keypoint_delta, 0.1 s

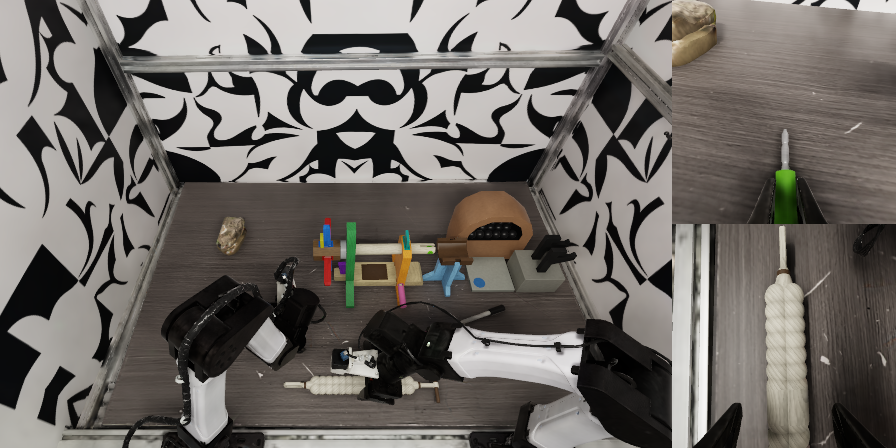R 53 825 252, -50 87 1, 3 0 100, 63. L -121 869 482, -14 49 86, 99 -1 17, 13. Camera 882, 0 78 63, 100 0 0

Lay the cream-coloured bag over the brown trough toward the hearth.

R498500499497497502493496493 L500500500487500498513500502
